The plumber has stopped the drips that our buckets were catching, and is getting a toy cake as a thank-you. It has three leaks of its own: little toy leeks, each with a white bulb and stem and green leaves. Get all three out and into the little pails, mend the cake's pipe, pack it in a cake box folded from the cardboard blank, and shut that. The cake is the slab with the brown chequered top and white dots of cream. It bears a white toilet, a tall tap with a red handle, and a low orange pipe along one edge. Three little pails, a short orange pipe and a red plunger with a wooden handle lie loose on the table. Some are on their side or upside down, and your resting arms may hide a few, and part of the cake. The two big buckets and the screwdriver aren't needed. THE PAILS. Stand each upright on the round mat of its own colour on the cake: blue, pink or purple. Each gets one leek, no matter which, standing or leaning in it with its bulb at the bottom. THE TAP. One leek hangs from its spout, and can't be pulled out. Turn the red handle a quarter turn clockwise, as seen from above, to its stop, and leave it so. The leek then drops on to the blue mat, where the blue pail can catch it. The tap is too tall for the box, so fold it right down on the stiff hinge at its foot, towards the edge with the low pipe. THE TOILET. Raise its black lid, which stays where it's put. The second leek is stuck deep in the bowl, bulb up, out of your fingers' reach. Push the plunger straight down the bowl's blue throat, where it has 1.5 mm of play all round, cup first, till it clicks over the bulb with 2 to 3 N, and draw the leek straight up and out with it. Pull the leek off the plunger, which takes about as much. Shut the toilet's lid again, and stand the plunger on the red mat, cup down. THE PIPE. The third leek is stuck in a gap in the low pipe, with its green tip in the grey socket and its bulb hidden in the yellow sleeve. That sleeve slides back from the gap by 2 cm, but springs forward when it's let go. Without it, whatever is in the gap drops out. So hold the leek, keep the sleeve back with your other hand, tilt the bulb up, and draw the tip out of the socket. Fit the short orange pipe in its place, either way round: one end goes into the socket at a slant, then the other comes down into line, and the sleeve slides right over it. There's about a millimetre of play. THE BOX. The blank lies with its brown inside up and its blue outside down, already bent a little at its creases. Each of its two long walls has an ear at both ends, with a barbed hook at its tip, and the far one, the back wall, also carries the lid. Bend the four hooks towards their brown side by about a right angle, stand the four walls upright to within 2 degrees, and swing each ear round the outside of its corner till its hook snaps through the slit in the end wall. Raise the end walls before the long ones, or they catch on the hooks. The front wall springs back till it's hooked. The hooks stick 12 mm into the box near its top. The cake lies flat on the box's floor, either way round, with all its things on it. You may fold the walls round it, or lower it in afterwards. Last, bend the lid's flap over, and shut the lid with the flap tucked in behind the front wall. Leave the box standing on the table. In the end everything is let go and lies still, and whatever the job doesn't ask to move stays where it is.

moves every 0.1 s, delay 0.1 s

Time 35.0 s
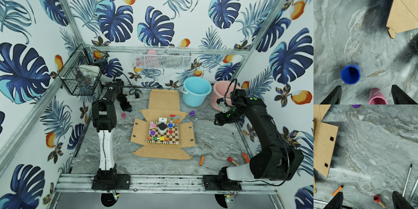C551 R596663355493597524597501524071 L449696406531595511537499407070

L489508512499491497500
L489508511499492498500
L490508509499493498500
L491508509499493498500
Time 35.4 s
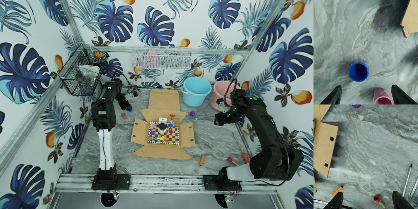C551 R596663355493597524597501524071 L447697409531594513543498410070

L491508509499493498500
L492508509499494498500
L493507507499496498500
L495507505499497499500
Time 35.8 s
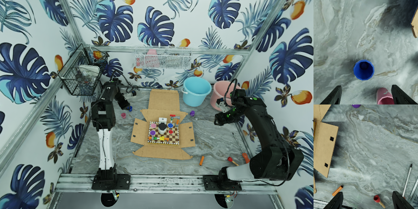C551 R596663355493597524597501524071 L445698411532594515547498412070

L497506503
L497506502
L497507502
L497507501
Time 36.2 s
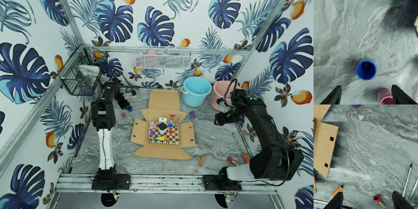C551 R596663355493597524597501524071 L445698411532594515548498412070

L497507501
L497507501
L497507502
L497507501
L497506501
L497505501
L497504501
L497504502
L497504501
L497504501
L497505501
L497505501
L497504501
L497505501
L497505501
L497505501
L497505501
L497505501
L498504501
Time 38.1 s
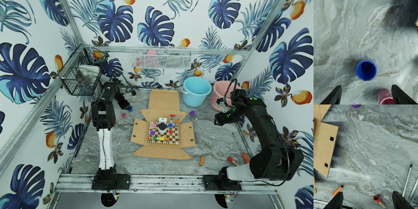C551 R596663355493597524597501524071 L444699411532594514549497413070

L499503501
hold
L500499502
L500499502
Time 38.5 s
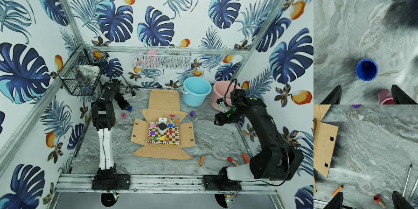C551 R596663355493597524597501524071 L444700411532594514549496413070

L505508502501501499486
L509515502501501499486
L511521501500501499492
L513522501
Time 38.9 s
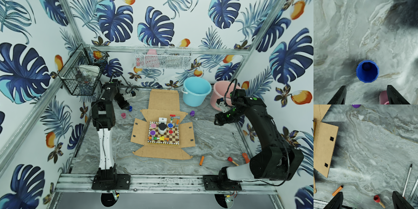C551 R596663355493597524597501524071 L444702411532594514550496413057

L510516502
L511514501
L510512501
L509513500
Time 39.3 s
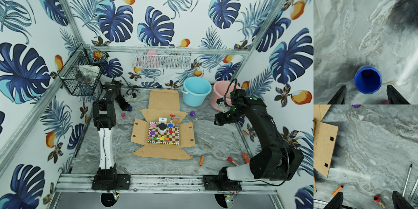C551 R596663355493597524597501524071 L445706412532594514550496413057

L509513500
L509514499
L509514499
L508512499
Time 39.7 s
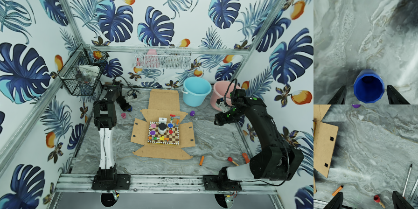C551 R596663355493597524597501524071 L446709412533593514550496413057

L507509499
L506507498
L506505498
L506505498
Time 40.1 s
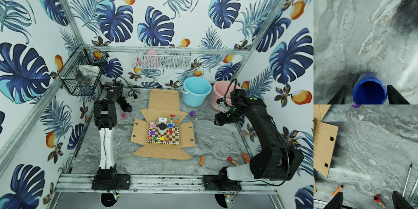C551 R596663355493597524597501524071 L447710413533593515550496413057

L506505497
L506505497
L506505497
L506505497
L506505497
L505504497
L504504498
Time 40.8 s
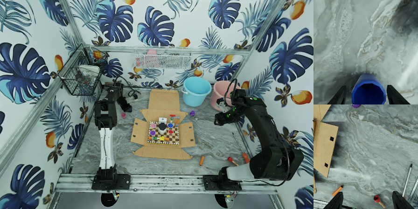C551 R596663355493597524597501524071 L447710413533593514550496413057

L503504498
L503503498
L503503498
L503503498
L503503498
L503503498
L503503498
L503503498
L502502499
hold
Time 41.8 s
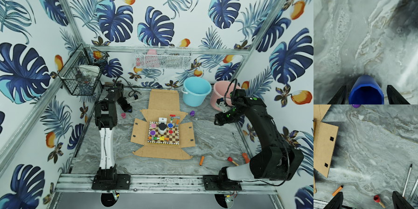C551 R596663355493597524597501524071 L448711412533593514549496413057

hold
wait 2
L500500500500500501495
L500500500501499501495
L500500500501499500490
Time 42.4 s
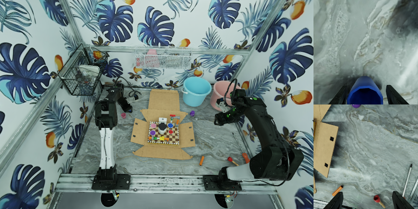C551 R596663355493597524597501524071 L448711412533593514549495413053

L499499500500500501490
L499495502501500501490
L499494503502500501490
L499494504502500501490
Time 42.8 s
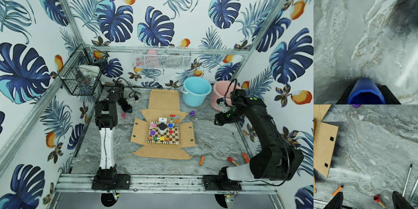C551 R596663355493597524597501524071 L448712411533594513549495413040

L499494503502500501490
L499494503502500501490
L499494503502500501495
L499494503501500501495
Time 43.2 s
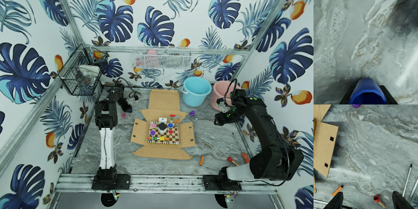C551 R596663355493597524597501524071 L448712411533594513549495413037

L499479504502500501495
L499464506502500501505
L503450501504501500500
L507442493506503500500
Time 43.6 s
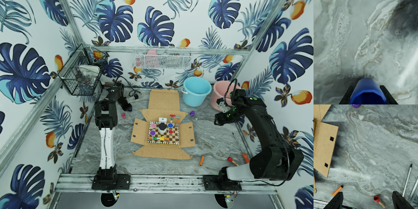C551 R596663355493597524597501524071 L448707414533593515549497413037

L516441472508506499500
L524431461514509497500
L529425458520511496500
L532423466525513495500
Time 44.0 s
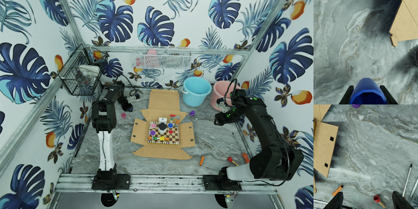C551 R596663355493597524597501524071 L453698402534593513545496411037

L531428470526513495500
L531434469525513495500
L532440465523513495500
L534442463521514495500
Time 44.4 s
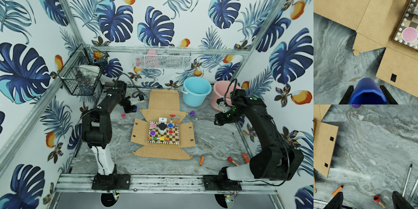C551 R596663355493597524597501524071 L465678387541587527533514407037

L533450467517514496500
L531459470513513497500
L528468471510512498500
L518478479507509499500
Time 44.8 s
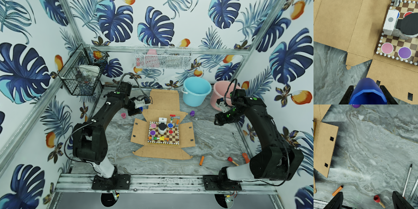C551 R596663355493597524597501524071 L477667377547583531520524405037

L518480477505509500500
L521481474503510501500
L526481467501512502500
L519481473502510502500
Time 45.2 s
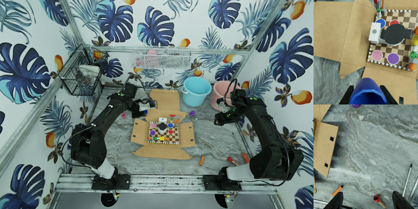C551 R596663355493597524597501524071 L486666369550583524509522403037

L518480475502509502500
L519478476503510502500
L524478472502512502500
L518480479503509502500
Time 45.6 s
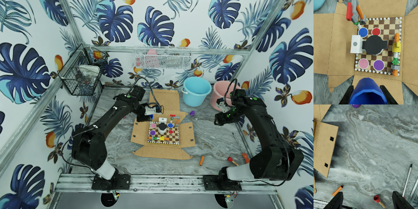C551 R596663355493597524597501524071 L494665360551585514497518402037

L518485479502508502500
L520489479500509503500
L526490476499511504500
L520491483500508503500
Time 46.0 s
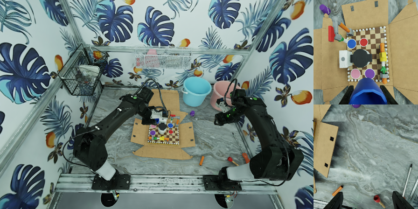C551 R596663355493597524597501524071 L503664352550586506484516402037

L519500488499506504500
L521507490499505505500
L529511491498506506500
L531517496498506506500
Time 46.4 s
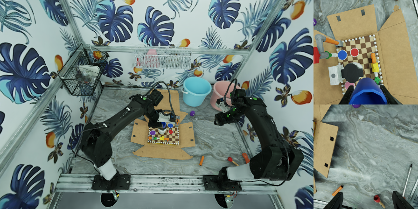C551 R596663355493597524597501524071 L511667348547588498476510403037

L528520504499503505500
L524523511500502505500
L516512512502500503500
L518511515503500502500
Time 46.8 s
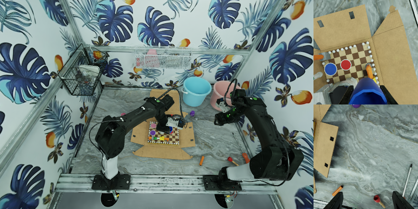C551 R596663355493597524597501524071 L520678346540591488469501405037

L521512516503500501500
L525517518503500502500
L519515515503500502500
L515512514503500502500
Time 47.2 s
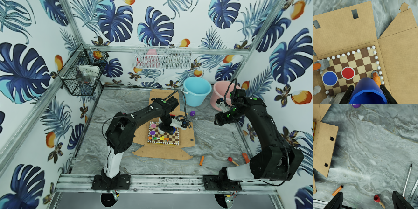C551 R596663355493597524597501524071 L526687350536592485468497405037

L514506513503500501500
L514504514504500500500
L512504511503500501500
L509503509503500501500
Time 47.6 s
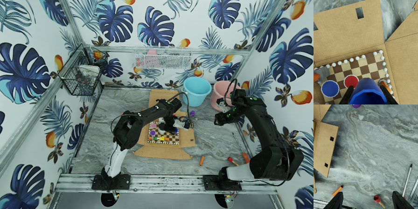C551 R596663355493597524597501524071 L530691352535592484468495405037

L508500510503500501500
L506499509503500501500
L506499508503500501500
L505500507
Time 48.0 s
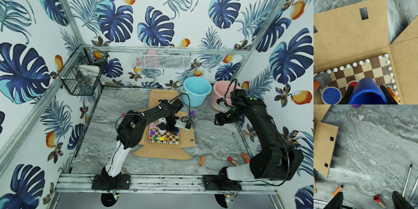C551 R596663355493597524597501524071 L533695354534593483467495406037

L505500507
L504497507
L503495507503500500500
L502493506503500500500
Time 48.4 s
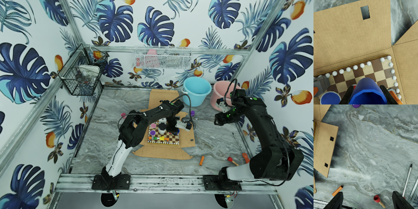C551 R596663355493597524597501524071 L533697354533593482467494406037

L502492506503500500500
L501493505503500500500
L500493505503500500500
L500493504503500501500
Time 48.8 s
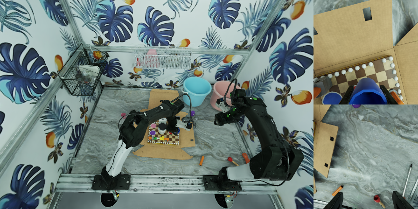C551 R596663355493597524597501524071 L534696354534593483467495406037

L500494504503500501500
L500493504503500501500
L500494504
L499494504
L499494504
L499494504
L499494504
L499494504
L499494504
L499494504
L500496502
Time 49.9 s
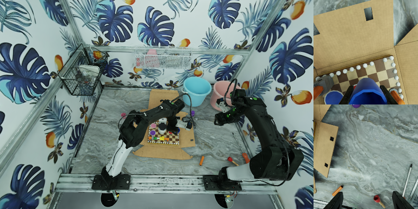C551 R596663355493597524597501524071 L534695355533593485467496406037

L499497501
L499498500
L500498500
L500498500
L500498500
L500498500
L500498500
L500498500
L499506499
L498513498
L498518497
